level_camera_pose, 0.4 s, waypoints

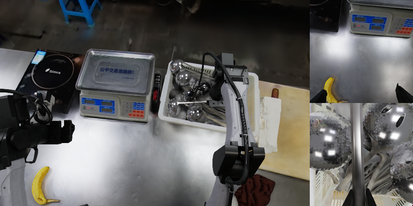R 219 724 369, -1 99 16, -5 -16 99, 14. L -314 594 210, 1 89 47, 100 -1 0, 92. Camera 903, -1 89 45, 100 1 0
R555681342499599516495484599014 L421648302501589547600499500092

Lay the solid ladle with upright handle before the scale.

R554667335496596528504472596000
